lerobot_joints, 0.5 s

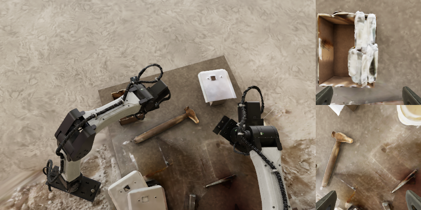R joints 21 93 94 -73 -2 38, 330 -190 228, 27 14 -95, -27 -94 -21, 92. L joints -30 111 89 -59 -22 -67, 378 173 116, 31 26 -91, 62 -79 -1, 92. Camera -4 0 1064, 39 10 -91, 32 -95 4
{"right_j1.pos": 20.7, "right_j2.pos": 93.4, "right_j3.pos": 93.8, "right_j4.pos": -72.5, "right_j5.pos": -1.9, "right_j6.pos": 38.0, "right_grip.pos": 98, "left_j1.pos": -30.1, "left_j2.pos": 111.3, "left_j3.pos": 89.3, "left_j4.pos": -59.3, "left_j5.pos": -22.3, "left_j6.pos": -66.7, "left_grip.pos": 97}

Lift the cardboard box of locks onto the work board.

{"right_j1.pos": 20.7, "right_j2.pos": 93.4, "right_j3.pos": 93.8, "right_j4.pos": -72.5, "right_j5.pos": -1.9, "right_j6.pos": 38.0, "right_grip.pos": 99, "left_j1.pos": -30.0, "left_j2.pos": 107.9, "left_j3.pos": 91.2, "left_j4.pos": -63.9, "left_j5.pos": -22.4, "left_j6.pos": -66.1, "left_grip.pos": 98}
